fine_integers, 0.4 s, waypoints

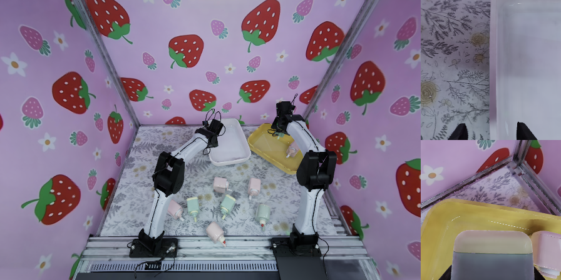R 557 -351 188, 57 -37 -73, -55 -83 -1, 55. L 505 78 114, 56 9 -83, 16 -99 0, 42. Camera -115 57 889, 64 0 -77, 0 -100 -1
55721,-35091,18835,26327,-8026,10404,5527,50537,7825,11392,-29464,-2416,-9087,4220

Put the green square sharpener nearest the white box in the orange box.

55959,-38925,18797,25119,-9577,9855,4370,50477,7891,11007,-29381,-2511,-8845,4196
